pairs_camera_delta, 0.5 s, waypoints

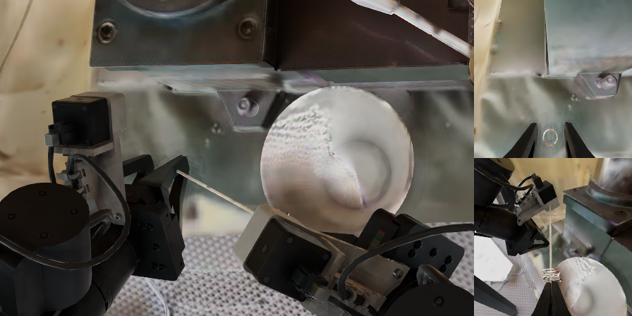R 40 52 634, -60 -42 68, 51 -85 -7, 2. L -61 9 786, 38 -58 72, 91 7 -41, 29. Camera 722, -39 -15 -91

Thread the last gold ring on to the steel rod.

R: position x=+0 y=+0 z=+0 rotation rx=+0.0 ry=+0.1 rz=+0.1 grip=-2 | L: position x=+7 y=+10 z=+13 rotation rx=-3.1 ry=-1.4 rz=+2.3 grip=-1
